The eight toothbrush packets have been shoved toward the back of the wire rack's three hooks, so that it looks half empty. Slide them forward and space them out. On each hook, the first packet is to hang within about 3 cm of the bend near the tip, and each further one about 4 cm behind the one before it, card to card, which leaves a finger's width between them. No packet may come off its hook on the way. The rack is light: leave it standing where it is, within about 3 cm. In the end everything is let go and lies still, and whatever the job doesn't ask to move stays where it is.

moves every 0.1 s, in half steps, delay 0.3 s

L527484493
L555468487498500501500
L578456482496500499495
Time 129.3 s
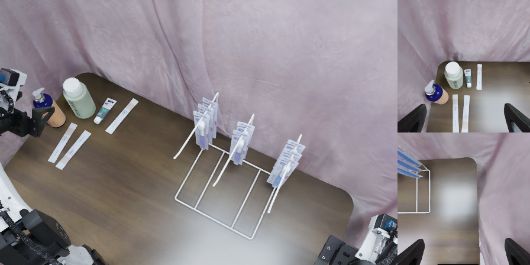C565 R576694272521589542587503451094 L401694363538555574589500455094

L592446473498500501495
L592444465
L561462468495496497500
L559476469492494496500
L564484471488494495500
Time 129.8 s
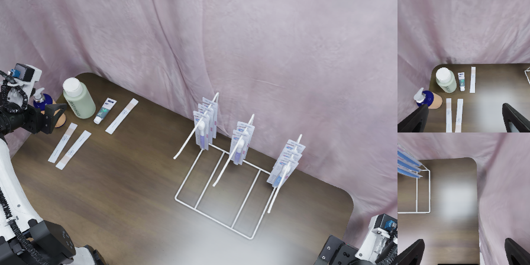C565 R576694272521589542587503451094 L410690363539556573588501453089

L580478468489494497500
L564476469493496498500
L559476467495492497494
L561480468493492498494
L578480467493492498500
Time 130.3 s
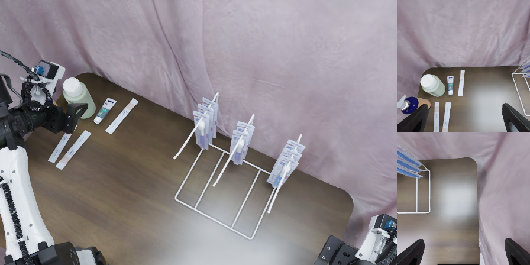C565 R576694272521589542587503451094 L427684360540558571587500450089

L558482471495494497500
L550484472496490499500
L552486473494488500500
L573486471494490500500
L551484476497492499500
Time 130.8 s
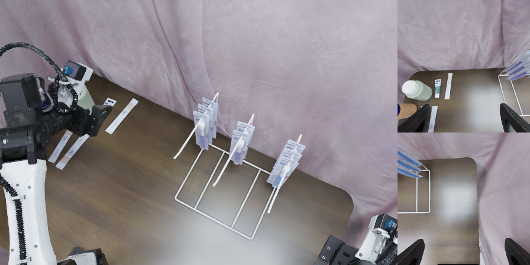C565 R576694272521589542587503451094 L441680356542559569586499449084

L543480476500488500494
L547478477500486500494
L569476472500490500500
L545474477502490499500
L536468482504486499500
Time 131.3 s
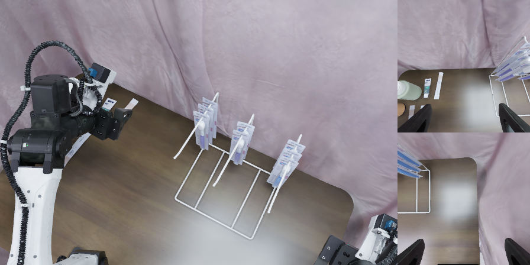C565 R576694272521589542587503451094 L454680352541563566586496449080

L543466482506484498500
L567466479504488499500
L546472486504490499500
L538476494502486499500
L542484495500484500500
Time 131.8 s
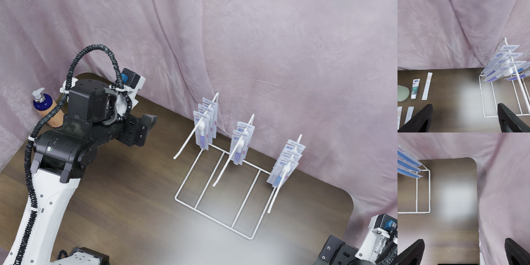C565 R576694272521589542587503451094 L470680347542565563585496448078

L566484490500488500500
L548484491501488497500
L541484496501486497500
L546484494501486497500
L566482490501488497500
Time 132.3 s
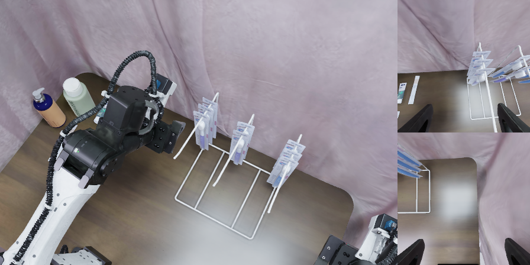C565 R576694272521589542587503451094 L485679343543566562584495446078

L548486493502490499500
L542490495502486499500
L546488494502486499500
L564486490501488497500
L548488493501490497500
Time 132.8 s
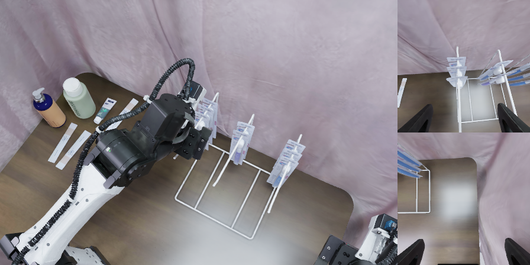C565 R576694272521589542587503451094 L498680340543567560584494447078

L543496497502488499500
L546496494502488499500
L566494490504488499500
L551496490504490499500
L541500496503488501500
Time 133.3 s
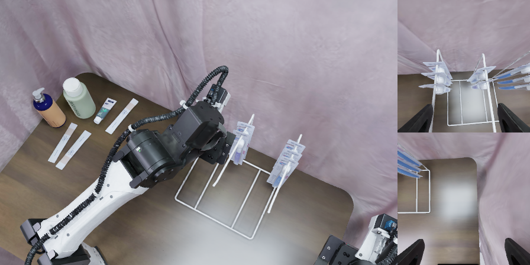C565 R576694272521589542587503451094 L510681337542568560585494448078

L530496501504488499500
L524488503506488498500
L503498491503490503500
L486502488502490508500
L474502485501490510500
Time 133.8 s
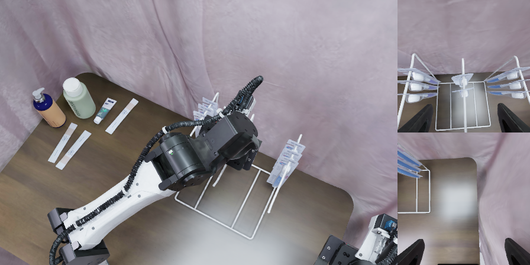C565 R576694272521589542587503451094 L523682335541569560585493448078

L476500491502492508500
L474500489502492508500
L474500491502492508500
L471500488502492508500
L470500486502492508500
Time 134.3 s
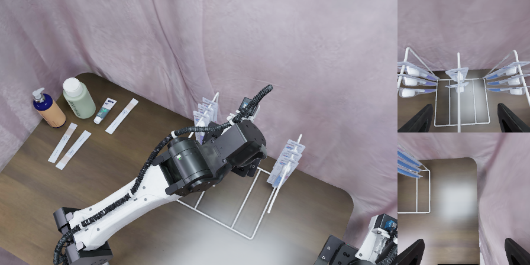C565 R576694272521589542587503451094 L523684332539571559586495449078

L468500485503492510500
L466494486504494507500
L470486491506494505500
L471482494505494503500
L474476498506494500500
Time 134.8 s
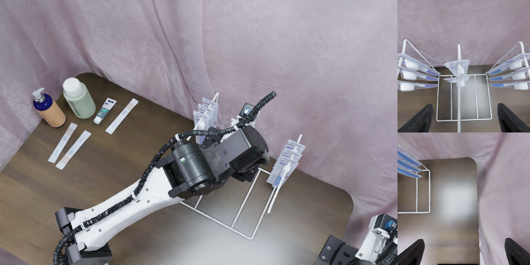C565 R576694272521589542587503451094 L522687330535574558587499450078

L474476498506494498500
L476474497508494498500
L476474497508494498500
L476474497508494498500
L477474499508494498500
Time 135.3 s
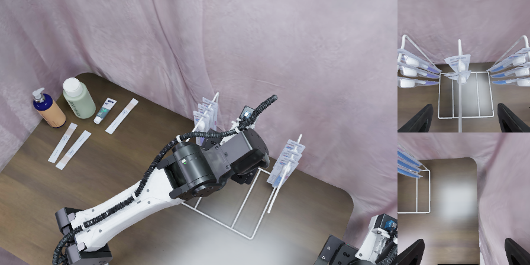C565 R576694272521589542587503451094 L521689329533575558587500450078

L477476499506494498500
L480478498506494498500
L483484499504494499500
L485486498504496501500
L485486498
L485486498
L485486498
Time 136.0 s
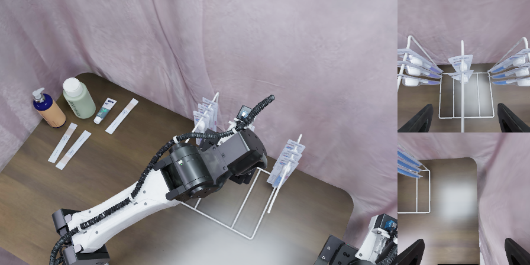C565 R576694272521589542587503451094 L520687329533574559587500451078

L485486498
L487486498
L489488499
L496492499
hold
hold
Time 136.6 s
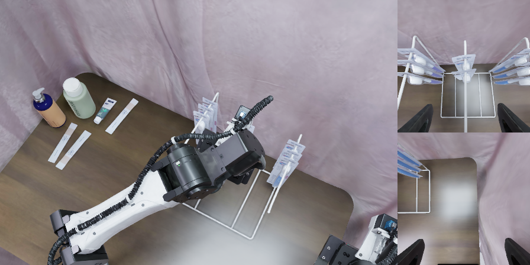C565 R576694272521589542587503451094 L519686329532573560588501452078

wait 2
L503496501
L503498501
L517502526497500497500
L533508552492500494500
L548518573488502495500
L558544584483506499500
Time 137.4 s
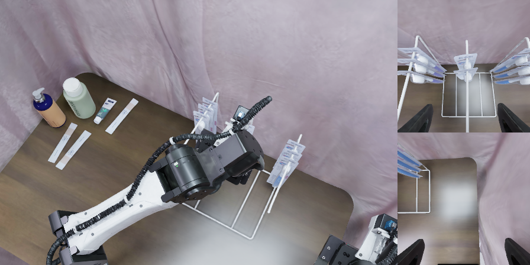C565 R576694272521589542587503451094 L518686329532573561588502452078

L558562576480510504500
L555560562483512505500
L547550550489512504500
L536540533490510503500
L521536519493510504500
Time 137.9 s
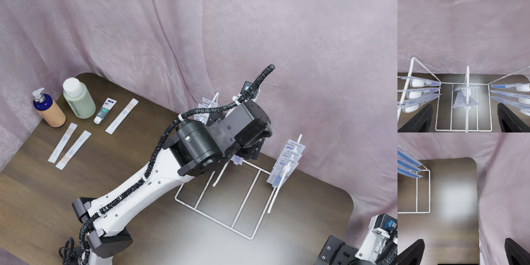C565 R576694272521589542587503451094 L525686342534573559589495455078

L517528514493508504500
L514528510493506504500
L514528510495506504500
L508536504492506507500
L501542496491504511500
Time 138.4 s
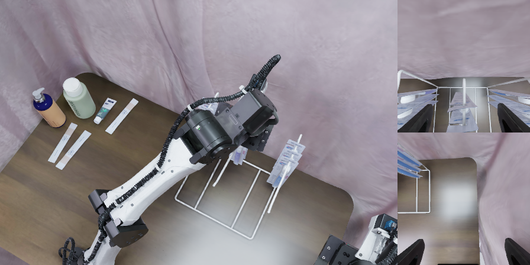C565 R576694272521589542587503451094 L529688346535574557588494453078

L496544489490504514485
L493542483490504514485
L489532485492502513492
L491522484493502511500
L490512482494500508500
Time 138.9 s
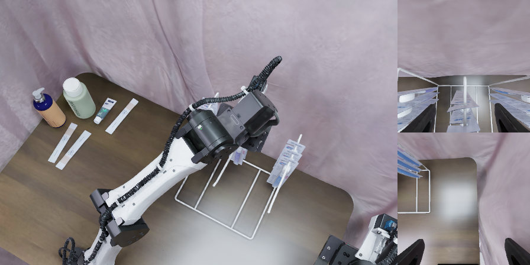C565 R576694272521589542587503451094 L529690346534576556588495453071

L488510483496500508500
L487508485495498506500
L488508489497500505500
L489506491
L492504494
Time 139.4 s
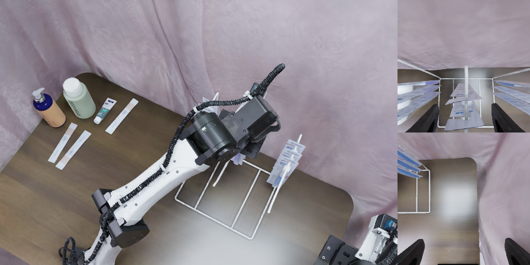C565 R576694272521589542587503451094 L527694343528580552588500453064

L496500495
L496500495
L497500497
L497500497
L495500497
L497500497
L497500497
L497500497
L497500497
L497500497
L497500497
L497500497
L497500497
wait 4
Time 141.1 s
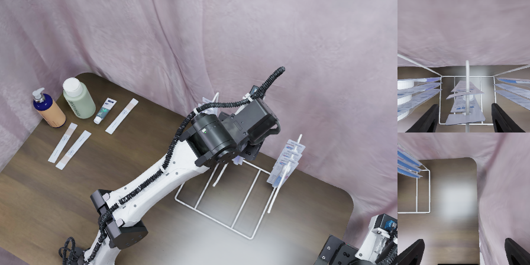C565 R576694272521589542587503451094 L526695342527581552588501453064

hold
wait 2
L501498502502498499495
L501496502503498497495
L501496502503498497490
L503492503503498497490
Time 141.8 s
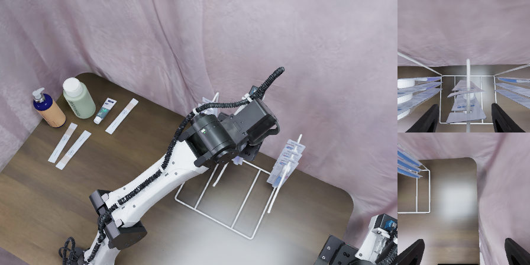C565 R576694272521589542587503451094 L525695342527581552588501453064

L508488506505498494490
L509488508505498494490
L509488508505500494490
L509488508505500494490
L507496508505500494490
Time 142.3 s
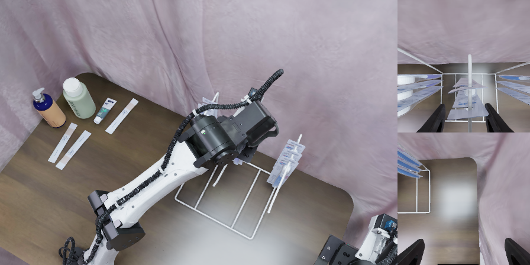C565 R576694272521589542587503451094 L524696341525582551588502453046

L507504508505500494495
L501504496505500496495
L492502482501500497495
L483502466500498500505
L478502457
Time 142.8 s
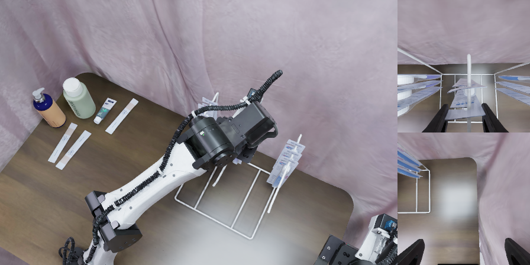C565 R576694272521589542587503451094 L524696341527581552588501453040

L476504451498498501500
L475502447
L473504448498498501500
L471502448
L470504451496496501500
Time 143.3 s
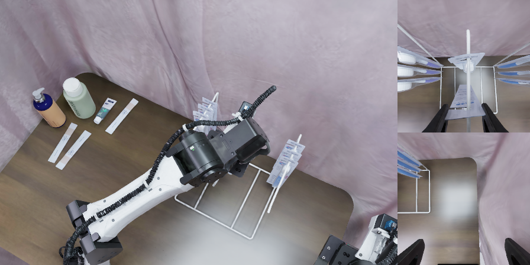C565 R576694272521589542587503451094 L520696332527582551588501452040

L471504455
L473504460
L474504464499496504500
L481496474
L484492484
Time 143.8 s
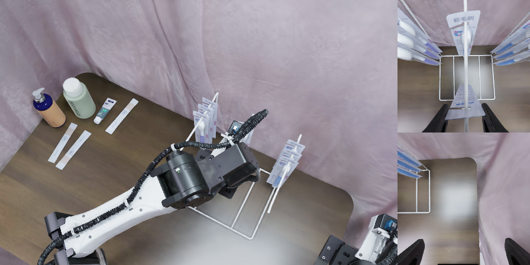C565 R576694272521589542587503451094 L514695320528583549587500452040

L490494495
L494492500
L497490503
L497490503
L497490503
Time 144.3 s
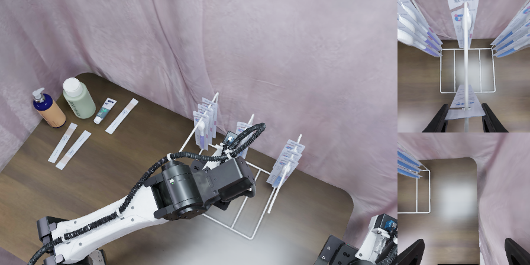C565 R576694272521589542587503451094 L511695315526584548588501452040

L497490503
L497490503
L497490503
R496482520505500496495 L497488503500498500538
R494464540513500494495 L499488504500498500538
R491450564520500490491 L511486513501498496522
R494442580525502486494 L517492522500498494500
R499446576525504486500 L522496524500498494500
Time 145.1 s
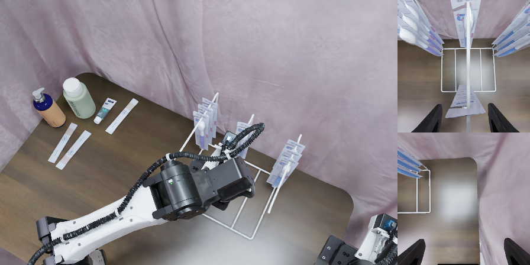C565 R575694273520588542588503452091 L510694315526583549588501452066

R501452582527506485494 L534502540504500492500
R502454587529508485495 L543504556506500492500
R501456584527506485500 L550506560508502493500
R501456590531508484500 L563506573512504490500
R502454594533508483500 L570504581515506489500
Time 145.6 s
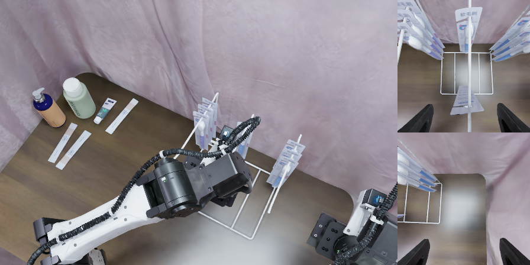C565 R571689286522583551590503456081 L510690317528581551589498454077

R500454588533508483500 L568500581515506487500
R503460583529508487500 L574498588517508486500
R504464578527508487500 L577498591519508486500
R503468568524508488500 L575498585519508486500
R502468560522506491500 L576502589517508486500
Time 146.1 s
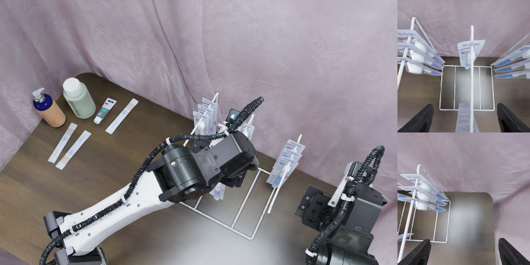C565 R567685301527575561590503457080 L516690328531577556589498455077

R504470551520506491500 L577500591515508487500
R506470544518506492500 L572498588513508488500
R504470545517506493500 L567502580507508489500
R502470546513506494500 L560508571504508492500
R501468542513506496500 L550510551503508495500
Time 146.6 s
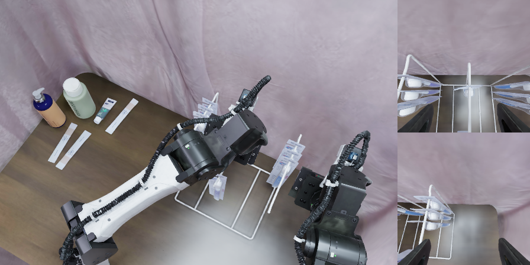C565 R566684310530569566590503457080 L525690342535570563589497454077

R501464537513506496500 L536516535501508497500
R502468520511506496500 L527520521500508500500
R501472510509506495500 L527518519499506498500
R499482498505506496500 L520524510498506501500
R496490493503506497500 L516528503495504504500
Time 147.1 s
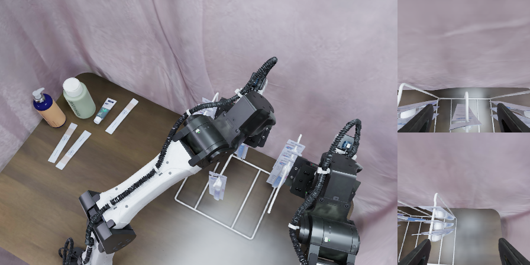C565 R565684316531568567590502457080 L530688350537567564588496453077

R496496487499506498500 L509534495494504508495
R494500481497508499500 L505538490493502511495
R495504478496508499500 L501538491493502511490
R495504477496506499500 L502536493495502510490
R494504475496506499500 L500536494494500508493
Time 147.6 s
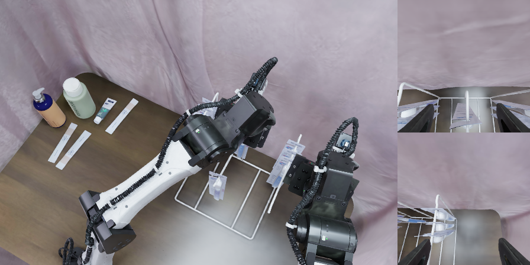C565 R564684316532567567590502456080 L530688350537568564588497453074

R493504473496506499500 L498530492494500508500
R492502469496506499500 L497524490496498508500
R492498469496506499500 L497520490497498505500
R495492470 L498516494
R497488476 L499514498
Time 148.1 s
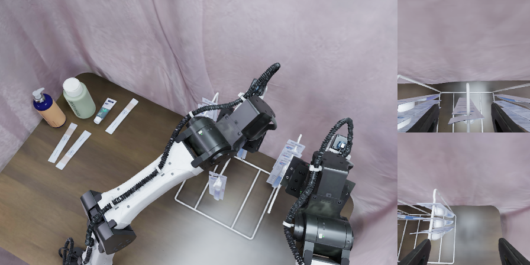C565 R563687315532570563589500454080 L529692348534571561588500452063

R497486478 L498504501
R498486480
R498484480
R498484480
R498484480
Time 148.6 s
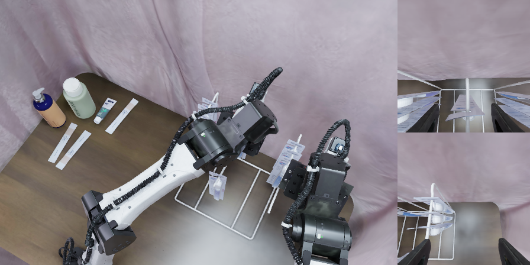C565 R563688314532572561589500454080 L528694347532573561588501453063

R498484482
R498484482 L503500503
R499486484 L505498503
R498492488 L505496503
R498494488 L506494505
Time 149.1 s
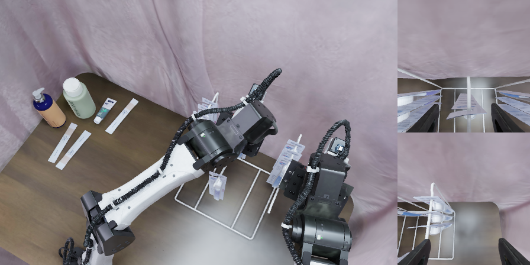C565 R563688313533572561588500453080 L528695347531573560588501453063

R498494488 L506494505
R499494490 L506494505
R499492490 L506494505
R499492490 L506494505
R499492490 L506494505
R499492490 L506494505
R499492490 L506494505
R499492490 L506494505
R500494492 L506494505
R501498496 L505494503
L505496503
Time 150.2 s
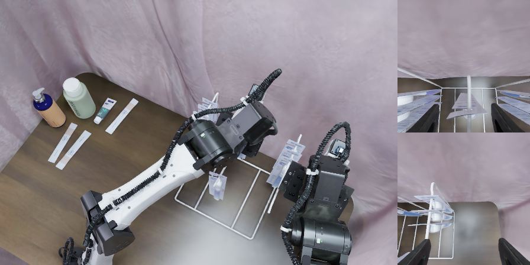C565 R562687312534571561588499453080 L528695346531574560588502453063

L503498501
hold
hold
hold
hold
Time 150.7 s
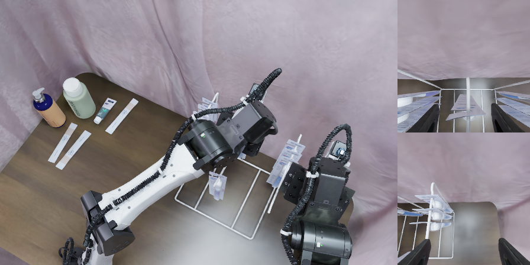C565 R562686311534571562588499452080 L528695347531573561588501453063

hold
L495504497499500503495
L492508494497498505495
L492508494499498504490
L492506494499498504490
L494506494497500503490
L496502495499500503490
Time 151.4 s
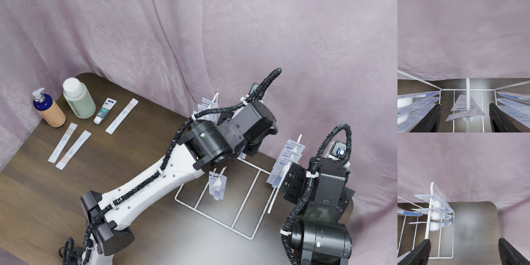C565 R562686311534571562588499452080 L528695347532573561588501453058

L496502495499500503490
L496504495499500503490
L496510495499500503490
L496518495499500503495
L488518483497500503495
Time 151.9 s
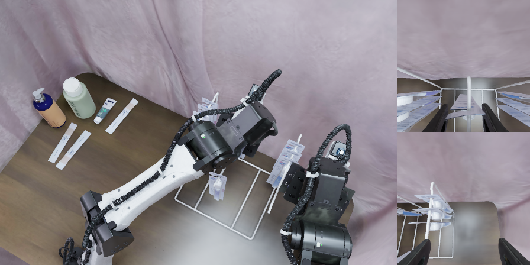C565 R562686311534571562588499452080 L528695347531573561589502454041

L482516470495500504495
L473516454492502507505
L469516443492502507500
L466514437490500509500
L462514432490500509500
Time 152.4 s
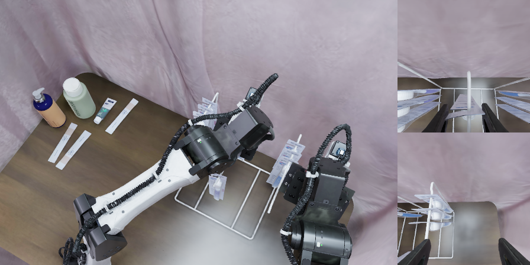C565 R562686311534571562588499452080 L526695344532572562589500454041

L461514435490500509500
L457516438490498509500
L461512443490498509500
L465512450490498509500
L470510463493498511500
